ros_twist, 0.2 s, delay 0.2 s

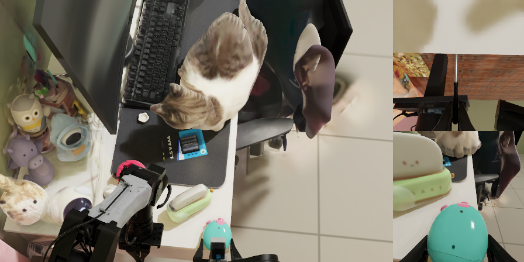R 154 -54 14, 94 -11 -32, -12 -99 1, 69. L 136 132 49, -45 10 -88, -21 -98 -1, 9. Camera -115 27 1219, 43 -5 -90, -11 -99 0

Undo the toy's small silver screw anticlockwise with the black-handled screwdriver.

right_twist: {linear: {x: 0.000, y: 0.000, z: 0.000}, angular: {x: 0.00, y: 0.00, z: 0.00}}
right_gripper: {position: 0.066}
left_twist: {linear: {x: 0.042, y: -0.009, z: 0.011}, angular: {x: -0.10, y: -0.43, z: -0.01}}
left_gripper: {position: 0.007}
